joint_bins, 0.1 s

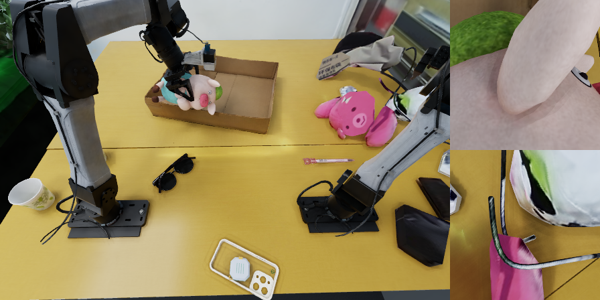R joints -48 96 93 -61 -8 -7, 286 -593 209, 39 -23 -89, -62 -79 -6, 90. L joints -23 111 103 -74 23 74, 337 89 159, -4 -41 -91, -99 16 -2, 84. Camera -198 3 551, 60 -1 -80, -2 -100 0

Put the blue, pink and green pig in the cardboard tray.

128 128 128 128 128 128 242 132 135 138 126 128 127 161
